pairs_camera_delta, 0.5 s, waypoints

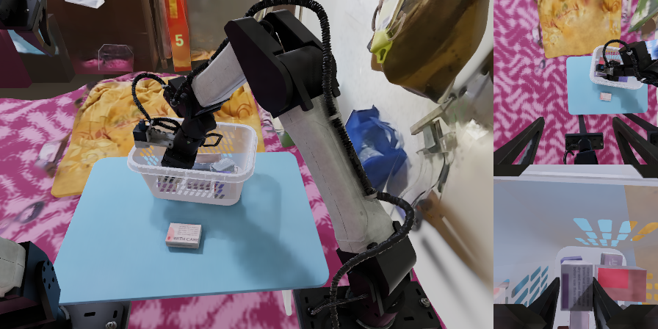R -187 15 738, -49 64 59, 4 -66 75, 44. L -324 -162 410, -6 37 93, 100 -2 7, 94. Camera 576, 5 -74 -67

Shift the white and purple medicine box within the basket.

R: position x=+0 y=-3 z=+0 rotation rx=+0.5 ry=+0.0 rz=-0.1 grip=-5 | L: rotation rx=+0.1 ry=+0.1 rz=+0.0 grip=-1
